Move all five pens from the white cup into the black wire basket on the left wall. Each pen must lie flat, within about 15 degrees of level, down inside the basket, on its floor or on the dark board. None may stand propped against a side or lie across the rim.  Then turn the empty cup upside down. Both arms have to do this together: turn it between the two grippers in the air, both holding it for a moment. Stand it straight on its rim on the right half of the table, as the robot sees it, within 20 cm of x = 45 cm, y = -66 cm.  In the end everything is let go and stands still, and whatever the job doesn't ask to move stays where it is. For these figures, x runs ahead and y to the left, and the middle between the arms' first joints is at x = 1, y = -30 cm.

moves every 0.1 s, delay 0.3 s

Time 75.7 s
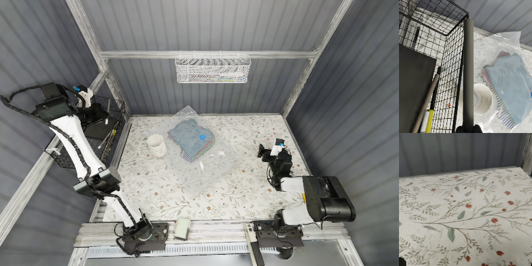C550 R599686382513524596599503486095 L397623379514569571593467514007

L485514478479502539494
L485531489475505533494
L480538502477505526494
L478539510480506522494
L480533510489504515494
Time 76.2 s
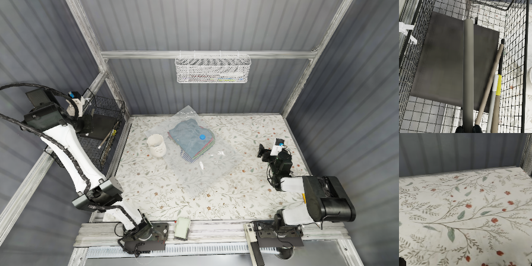C550 R599686382513524596599503486095 L388624365482578560598511515007

L482530508495502508494
L487524503498500504494
L492513502500500503494
L494504502501500503494
L494503502
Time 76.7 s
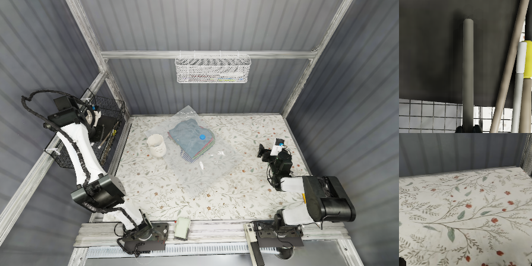C550 R599686382513524596599503486095 L386643365476588540597525503007

L494502502500500503517
L493502502500500503517
L493502502500499503514
L494501502
L494500503
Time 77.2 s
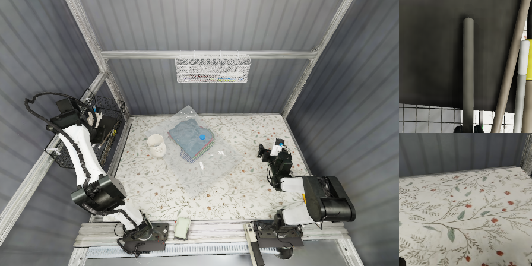C550 R599686382513524596599503486095 L386644365475588540597526503016

L495499503
L496497503
L498498502
hold
hold
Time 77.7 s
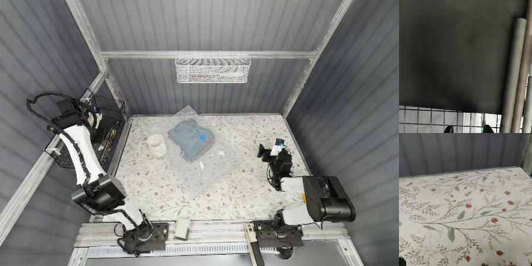C550 R599686382513524596599503486095 L384645365474588540596528503023

hold
hold
L508500490495499496500
L516500482491497493500
L518485486495492492500
L517475495499488493500
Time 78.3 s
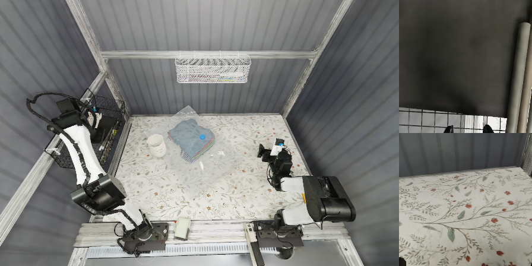C550 R599686382513524596599503486095 L384645365473587540596528503023

L522470515506483491500
L530471529511479489500
L543480541514478487500
L550489546515478486500
L559510542509478483517
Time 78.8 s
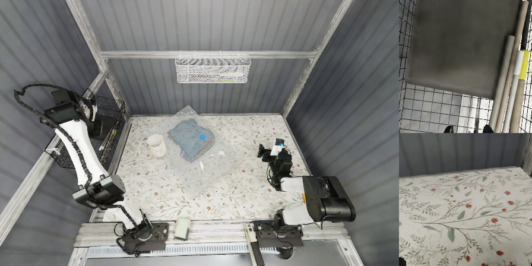C550 R599686382513524596599503486095 L388632366471585543596525515023

L561524539505478480517
L562544534498478476510
L562558531493479472500
L554568525490478473500
L549571520489477474500
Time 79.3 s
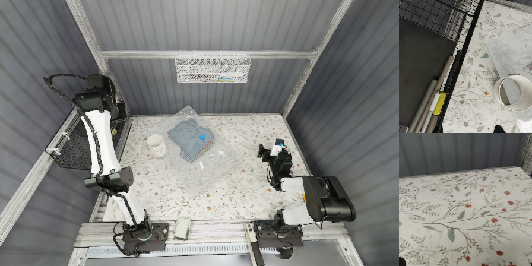C550 R599686382513524596599503486095 L413628382477583551594505534039

L538573512488476476500
L530573508487476478500
L519566504487479482500
L513557501489482485500
L508541497490488491500
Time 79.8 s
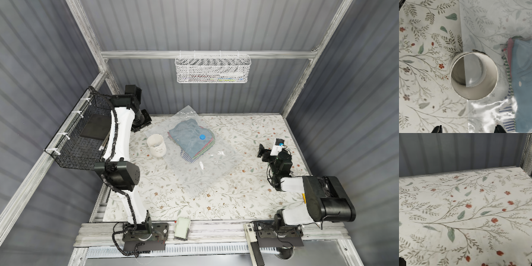C550 R599686382513524596599503486095 L431654387493594532581487557040

L504528492491494496500
L503515494494497499500
L502512495494498500500
L502509496495499500500
L501508496495499500500
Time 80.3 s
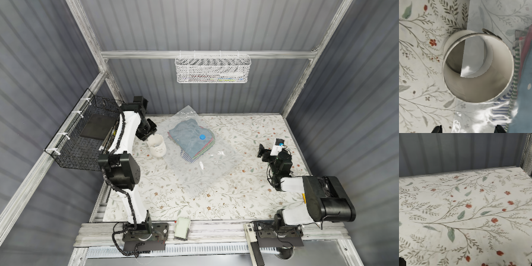C550 R599686382513524596599503486095 L435670386500598521569485570040

L501508496495499500500
L501508496495499500500
L501508497496499500500
L500506497497499500500
L500502497
L499500497
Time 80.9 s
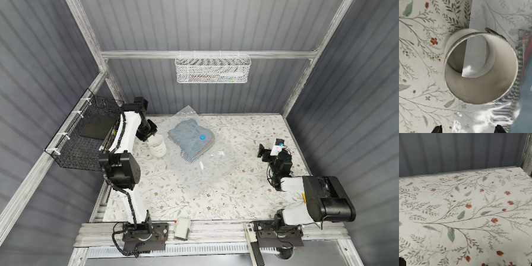C550 R599686382513524596599503486095 L435672386501598519569486571040

L499500498
hold
hold
hold
hold
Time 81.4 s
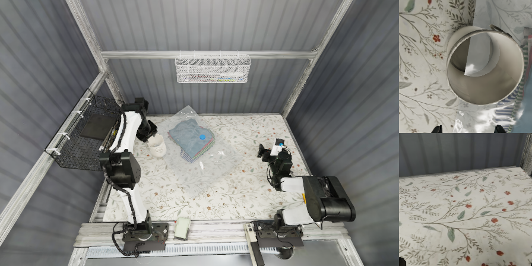C550 R599686382513524596599503486095 L435673385501599517568487572040

L502506490491488494500
L505512480482476487500
L500522494482470484500
L493529509485468484500
L491529515491478490500
L494526513496488495500
L501521504499495498500
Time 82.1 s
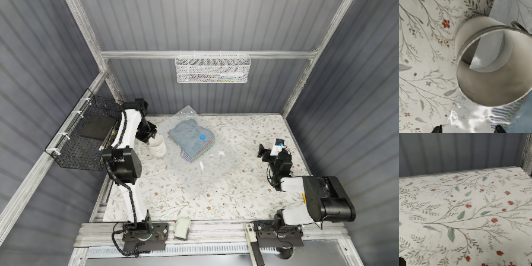C550 R599686382513524596599503486095 L434677385506600505552492585040

L505521503
L506526498499499498500
L506523498500500498500
L506514497500501498500
L506507494499501498500
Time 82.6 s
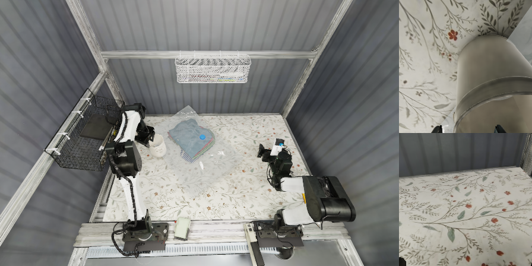C550 R599686382513524596599503486095 L430690387510599497538499593040

L506500496
L505498497
L505497498
L505497498
L505497498
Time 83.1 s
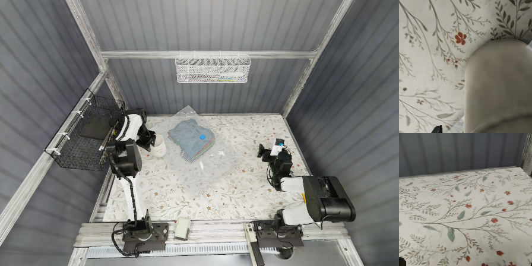C550 R599686382513524596599503486095 L431696385511599494538502593040

L505497498
L505496499
L504495500
L503494501
L502495500
L501497500
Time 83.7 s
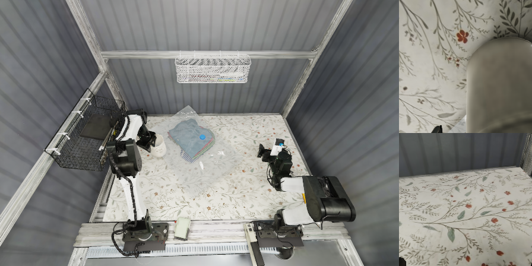C550 R599686382513524596599503486095 L431696385512599493538502593040

hold
hold
hold
L500501500499500500460
L500501500499500500460
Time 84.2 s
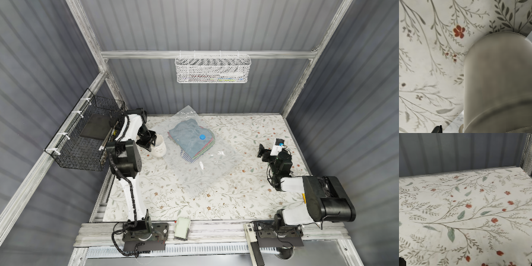C550 R599686382513524596599503486095 L432695385512599495538500592040

L500501500499500500482
hold
hold
hold
hold
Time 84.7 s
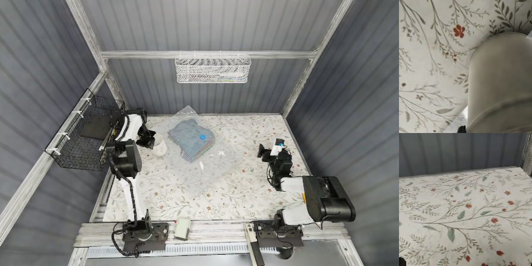C550 R599686382513524596599503486095 L432695385512599495538500592004

hold
L499502499
L499503499
L499503499
L499503500
L499502500
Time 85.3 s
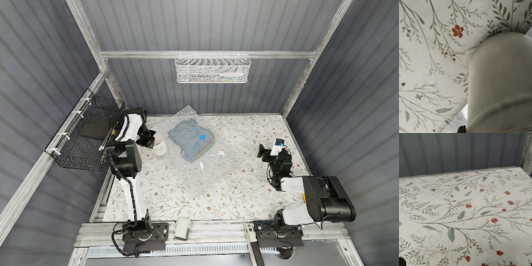C550 R599686382513524596599503486095 L432694385512599495538500592004

hold
hold
R489506499496497509500 L501488489498500500497
R479512498491494519500 L502476478495501500497
R468508498488492529500 L504465485500503500497
R459500500488490535500 L505456497508505500497
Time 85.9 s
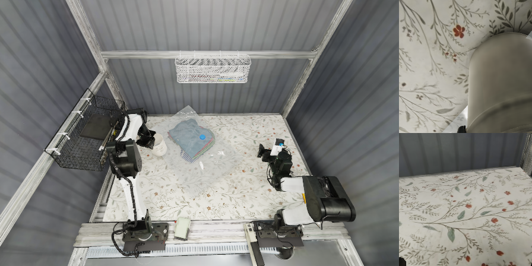C550 R599686382513524596599503486095 L432695385512599494538501592004

R452489501488489540500 L515443502521510499497
R450485499487489542500 L526433501530514498497
R449482498485489543500 L541430501538519494497
R449480497483489543500 L552433507544522491497
R449481496480489542500 L565445519546527485497
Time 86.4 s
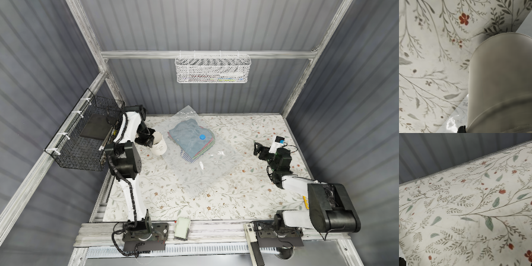C550 R588684383494533594593535493095 L434685382512599497543497590004

R449482495479489542500 L574453530548530482497
R449480494478489541500 L582461538548533480497
R449477494477489541500 L587464540548534478497
R450473494477488540500 L589466540548535477497
R450470495476488540500 L589466539549536476497
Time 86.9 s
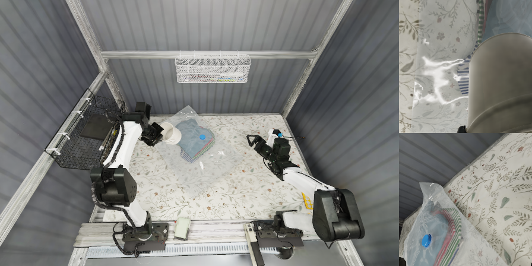C550 R572674384465537586566575495095 L455667380530589533562455565004

R452465496479487538500 L587463534550535476497
R452460498482487536500 L587461529551535475497
R457464498483487531500 L581468523546532476497
R461469499484488527500 L574474517541530478497
R470477500487490520500 L559476513534524481497
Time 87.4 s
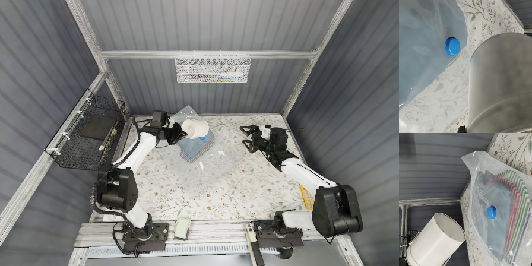C550 R555662385438531573526595482095 L487667389566560545561422514004

R475483500490492515500 L548475509529520484497
R485490500494496509500 L528478507522512489497
R492493501497498504500 L515480506517506492497
R496494501 L506477505514503494497
R496494502 L504476503513503495497
